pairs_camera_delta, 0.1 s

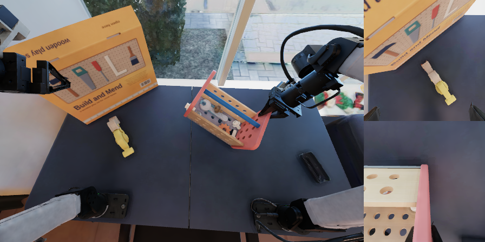R 292 -21 481, -34 48 81, 83 55 2, 14. L -321 -88 315, 6 -5 100, 100 4 -5, 92. Camera 559, -2 -44 -90

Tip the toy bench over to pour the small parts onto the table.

R: position x=-22 y=-16 z=-20 rotation rx=+11.0 ry=-13.3 rz=-2.4 grip=-14 | L: position x=+0 y=+0 z=+0
